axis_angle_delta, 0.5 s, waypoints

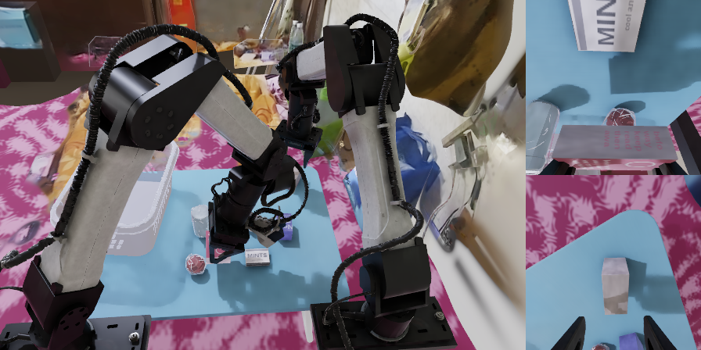R 443 -167 79, -2 0 -100, -47 -88 1, 51. L 206 30 63, -6 39 -92, -100 -4 5, 63. Camera -249 0 666, 73 -9 -67, -9 -100 4

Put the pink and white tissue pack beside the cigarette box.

right rotation: -0.16 0.99 0.01 0.1; gripper: 5.3
left position: 0.9 -1.3 -0.3; rotation: -0.68 -0.72 -0.14 3.7; gripper: 6.1
